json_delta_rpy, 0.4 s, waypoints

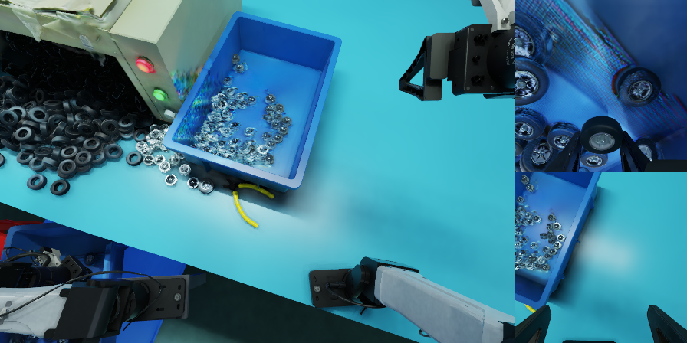R 275 -274 307, 47 2 -89, 1 -100 -2, 92. L 42 496 -227, -1 -4 -100, 75 -66 2, 38. Camera 59 -7 554, 36 -4 -93, -5 -100 3

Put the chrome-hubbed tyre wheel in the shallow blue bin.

{"right": {"position": {"x": 0.1, "y": 0.1, "z": 0.3}, "rotation": {"roll": 0.0, "pitch": -0.1, "yaw": 0.0}}, "left": {"position": {"x": -2.6, "y": 9.5, "z": -4.7}, "rotation": {"roll": 1.3, "pitch": -0.1, "yaw": 0.5}, "grip": 0.29}}
